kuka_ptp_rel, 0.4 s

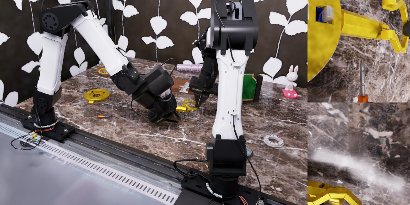R joints 25 110 76 -51 -12 12, 321 -114 51, 0 24 -97, 24 -94 -23, 5. L joints -68 107 52 7 -24 -82, 225 -74 30, 59 -39 -70, 19 -78 60, 9. Camera -500 -400 527, 76 44 -48, 49 -87 -1

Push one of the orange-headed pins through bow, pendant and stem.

R: GRIP(0.0)
L: PTP_REL {A1 0.17, A2 -0.07, A3 0.16, A4 -0.48, A5 0.36, A6 -0.13}
L: GRIP(0.0)
